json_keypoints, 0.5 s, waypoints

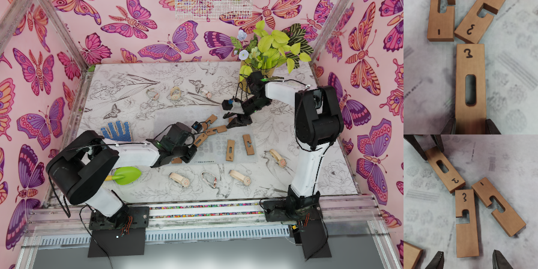R 350 -102 58, -11 70 -70, 98 17 2, 45. L 259 46 20, 45 -44 -78, -71 -71 -1, 27. Camera -130 30 825, 48 -3 -88, -4 -100 1
{"right": {"points": [363.3, -186.1, 142.3, 318.4, -107.6, 57.0, 382.6, -96.2, 58.5]}, "left": {"points": [205.3, 98.5, 113.5, 242.5, 29.1, 19.9, 275.9, 62.6, 20.3]}}

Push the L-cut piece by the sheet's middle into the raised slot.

{"right": {"points": [369.3, -182.1, 108.9, 316.9, -107.9, 24.0, 380.6, -92.4, 23.4]}, "left": {"points": [204.5, 98.5, 112.4, 245.1, 34.0, 18.1, 269.6, 58.6, 18.2]}}
